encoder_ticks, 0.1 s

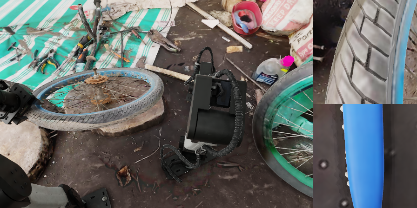R joints -35 75 26 -14 7 11, 206 -373 15, 29 -36 -88, -75 -66 2, 19. L joints 12 86 76 -66 18 -17, 316 213 181, 30 -26 -92, 39 -84 37, 47. Camera -135 -16 694, 50 -22 -84, -41 -91 -1
1645,2905,2344,1894,2127,2172,19,2186,3024,2916,1301,2258,1852,47

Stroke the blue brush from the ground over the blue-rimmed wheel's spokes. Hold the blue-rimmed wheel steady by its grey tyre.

1654,2814,2442,1707,2111,2152,0,2192,3021,2914,1299,2258,1852,41
